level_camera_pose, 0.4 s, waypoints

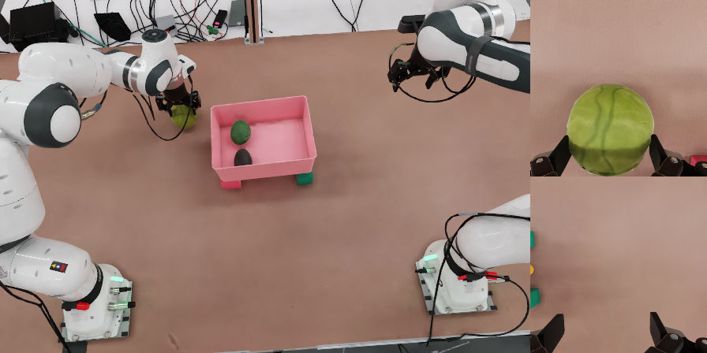R 384 787 661, 0 100 0, 100 0 8, 89. L -315 1047 778, 0 100 0, 100 0 8, 81. Camera 1115, -2 89 45, 100 2 0
R596697415500600500600500508089 L421762445500600500600500508081

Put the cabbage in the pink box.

L423721444500600499600500509041
